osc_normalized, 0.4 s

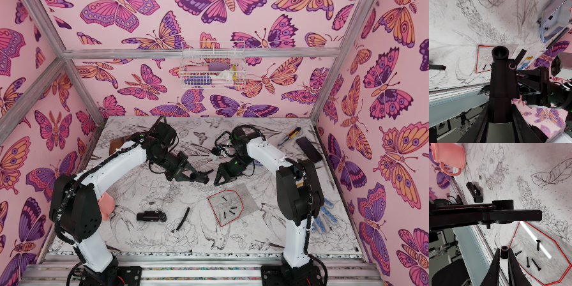R 301 -59 113, -26 63 -73, 49 -57 -66, 10. L 298 28 172, -12 -71 -69, 62 -59 51, 30. Camera -116 -51 884, 62 0 -78, 0 -100 -1

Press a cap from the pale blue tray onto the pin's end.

[0.004, -0.001, 0.001, 0.003, 0.005, 0.001, 1.00, -0.001, 0.000, 0.005, 0.000, 0.000, 0.000, 1.00]
